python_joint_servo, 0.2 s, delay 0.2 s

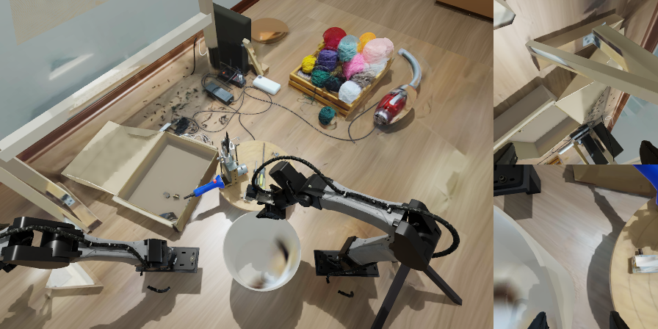R joints 53 77 51 -33 -24 -25, 142 -9 254, -4 63 -78, 99 -5 -10, 46. L joints 102 124 118 -88 40 -28, 22 727 293, 64 8 -77, 56 64 53, 93. Camera -169 21 1076, 51 2 -86, 2 -100 -1
right.servo_j([0.922, 1.343, 0.894, -0.573, -0.424, -0.441])
right.gripper.move(0.046)
left.servo_j([1.780, 2.162, 2.060, -1.538, 0.693, -0.486])
left.gripper.move(0.093)

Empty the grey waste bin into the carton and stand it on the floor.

right.servo_j([0.854, 1.266, 1.107, -0.934, -0.438, -0.530])
right.gripper.move(0.047)
